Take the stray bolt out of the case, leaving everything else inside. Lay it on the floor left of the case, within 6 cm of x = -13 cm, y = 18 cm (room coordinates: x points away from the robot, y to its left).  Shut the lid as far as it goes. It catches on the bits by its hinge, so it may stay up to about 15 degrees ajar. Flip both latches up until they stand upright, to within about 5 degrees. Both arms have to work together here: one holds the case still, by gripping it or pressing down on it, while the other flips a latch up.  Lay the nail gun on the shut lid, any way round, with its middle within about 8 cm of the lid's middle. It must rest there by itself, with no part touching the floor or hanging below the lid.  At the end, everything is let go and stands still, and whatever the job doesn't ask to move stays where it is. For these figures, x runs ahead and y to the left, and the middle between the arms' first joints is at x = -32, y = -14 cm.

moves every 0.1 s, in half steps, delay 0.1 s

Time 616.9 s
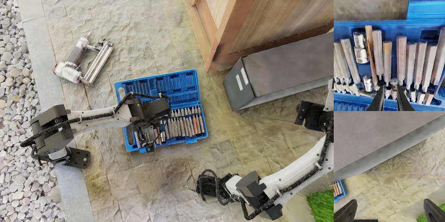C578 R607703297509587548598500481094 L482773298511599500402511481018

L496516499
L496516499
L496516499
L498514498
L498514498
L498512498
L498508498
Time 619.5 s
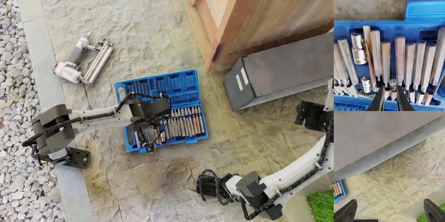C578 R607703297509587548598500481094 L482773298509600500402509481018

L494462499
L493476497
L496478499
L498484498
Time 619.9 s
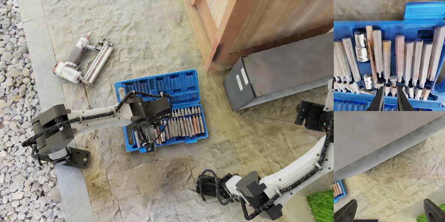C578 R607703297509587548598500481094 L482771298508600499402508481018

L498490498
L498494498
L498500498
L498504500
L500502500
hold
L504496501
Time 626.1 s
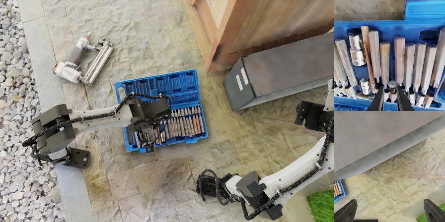C578 R607703297509587548598500481094 L482774298509600500402509481018

L496512499
L498510498
L497510497
L497510497
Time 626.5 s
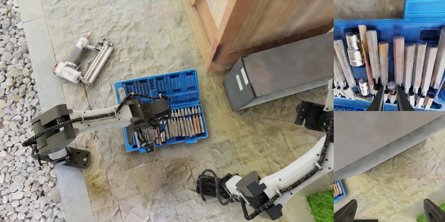C578 R607703297509587548598500481094 L482775298509600501402509481018

L497510497
L497510497
L497510497
L497510497
L497510497
L497508497498502500495
L497508497498502500495
L497510497498502500495
L497510497498502500495
L497510497498500500495
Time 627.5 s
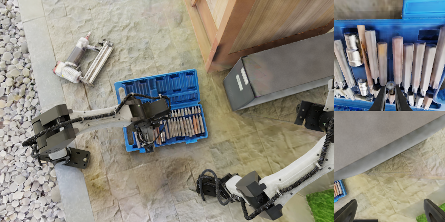C578 R607703297509587548598500481094 L481775298509600500402509481013

L497510497498500500495
L499508496498500500495
L499508496498500500495
L499508496498500500495
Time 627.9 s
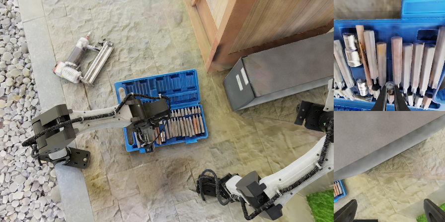C578 R607703297509587548598500481094 L481775298509600500402509481011

L497508497498500500509
L497508497
L497508497
L499508496
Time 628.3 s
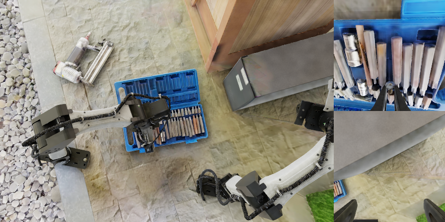C578 R607703297509587548598500481094 L481775298509600500402509481011

L499508496
L497508497
L498508498
L497508497
L499498496
L499488496
L500476498
L502464498
L502454498
L502446498
L502450500
L502456498
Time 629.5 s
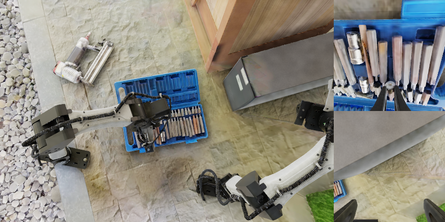C578 R607703297509587548598500481094 L481773298508600500402508481011

L500462498
L502462498
L503462497
L504462499
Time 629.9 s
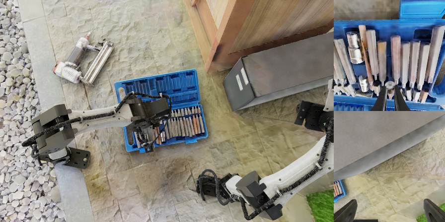C578 R607703297509587548598500481094 L481773298507600500402507481011

L504462499
L504462499
L504462499
L504462499
L504466499
L502476498
L500490498
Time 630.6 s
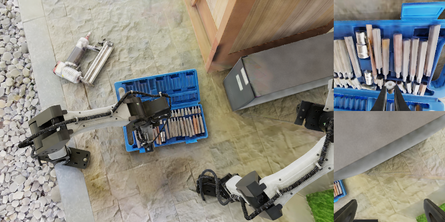C578 R607703297509587548598500481094 L481769298509600501402509481011

hold
hold
hold
L504502499
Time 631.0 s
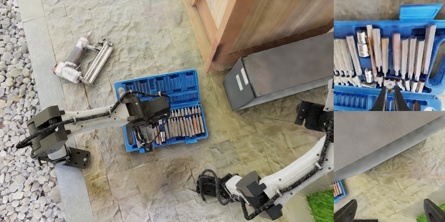C578 R607703297509587548598500481094 L481768298509600500402509481011

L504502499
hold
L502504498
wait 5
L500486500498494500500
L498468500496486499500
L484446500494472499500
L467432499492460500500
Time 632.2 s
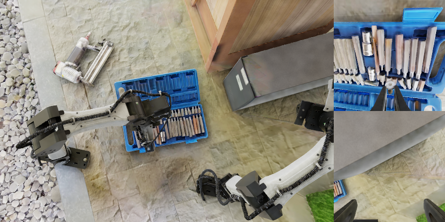C578 R607703297509587548598500480094 L482766297510600499403509479011

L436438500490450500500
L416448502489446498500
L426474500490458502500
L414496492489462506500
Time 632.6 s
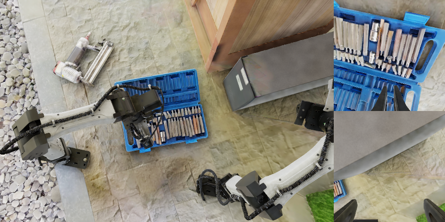C578 R607703297509587548598500480094 L475755298514599499410513459010

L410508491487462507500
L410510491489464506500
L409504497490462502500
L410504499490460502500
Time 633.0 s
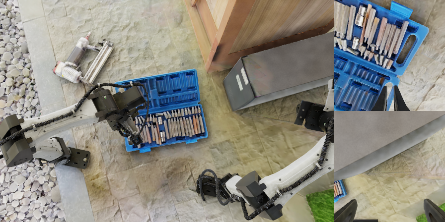C578 R607703297509587548598500480094 L462754298514599498419511442010

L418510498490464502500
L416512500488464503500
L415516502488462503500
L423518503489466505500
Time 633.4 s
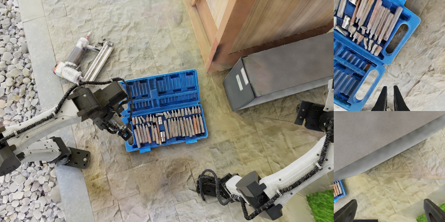C578 R607703297509587548598500480094 L451754300516599498430510429010

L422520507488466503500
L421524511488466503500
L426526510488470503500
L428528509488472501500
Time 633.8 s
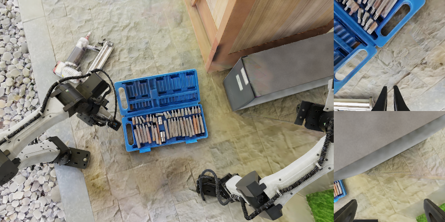C578 R607703297509587548598500480094 L439755304517599498447507416010

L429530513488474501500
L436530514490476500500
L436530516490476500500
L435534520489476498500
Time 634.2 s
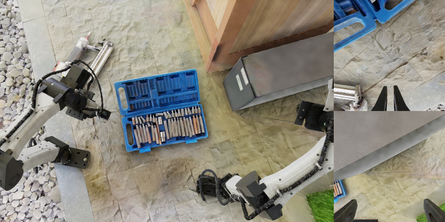C578 R607703297509587548598500480094 L428758308517598497463504407010

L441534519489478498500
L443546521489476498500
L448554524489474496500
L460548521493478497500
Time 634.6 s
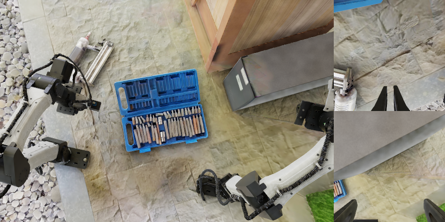C578 R607703297509587548598500480094 L416762313519598495482499402010

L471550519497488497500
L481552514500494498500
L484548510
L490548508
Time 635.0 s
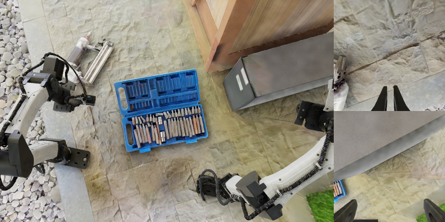C578 R607703297509587548598500480094 L412767315520598495489497401010

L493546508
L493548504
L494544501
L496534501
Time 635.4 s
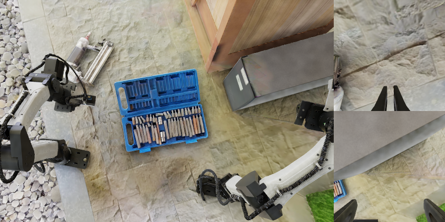C578 R607703297509587548598500480094 L411773316520598495489497401010

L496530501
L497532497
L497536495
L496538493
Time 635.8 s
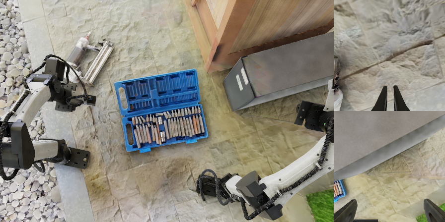C578 R607703297509587548598500480094 L411775317520598496489498401010

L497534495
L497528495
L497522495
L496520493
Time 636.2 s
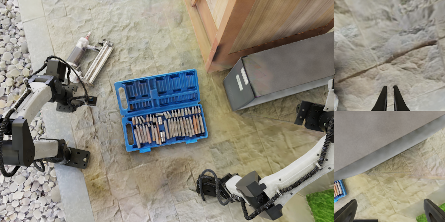C578 R607703297509587548598500480094 L411777317520598496489498401010

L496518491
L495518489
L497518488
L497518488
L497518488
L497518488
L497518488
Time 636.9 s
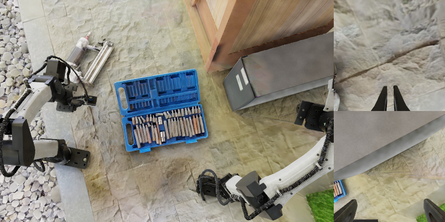C578 R607703297509587548598500480094 L411777317520598496489499401010

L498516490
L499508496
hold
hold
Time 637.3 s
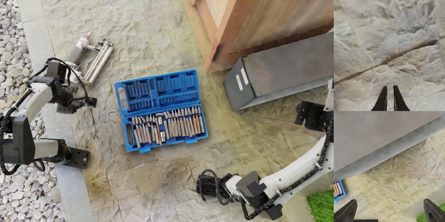C578 R607703297509587548598500480094 L411779316520598495489497401010

hold
hold
L507484496502506500490
L513466495502512500491
L537432490506526501507
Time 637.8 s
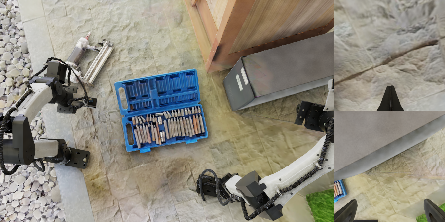C578 R607703297509587548598500480094 L411779316520598495488497401000

L556400484509538502507
L573400478509542504508
L572420466505538505500
L562446458500532508500
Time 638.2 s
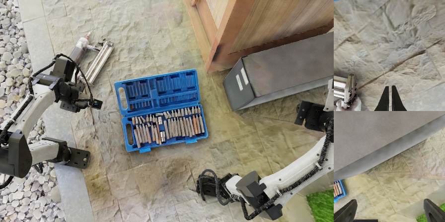C578 R607703297509587548598500480094 L421768316520598498469505405005

L561462460500526510500
L567468469505522511500
L572472474508522510500
L550478485508512508500
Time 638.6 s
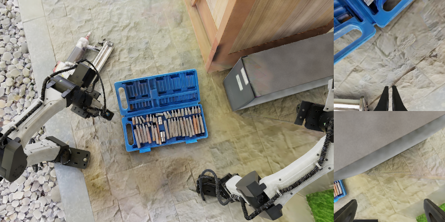C578 R607703297509587548598500480094 L434763309518598495449505414006

L549484489508510508506
L557486490508512508506
L577484487512520508500
L563484497511514506500
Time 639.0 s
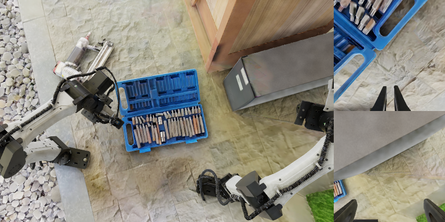C578 R607703297509587548598500480094 L443763305515599493439504421011

L566484500515512503500
L574482500517514502500
L591482496517520502500
L574482502516514500500
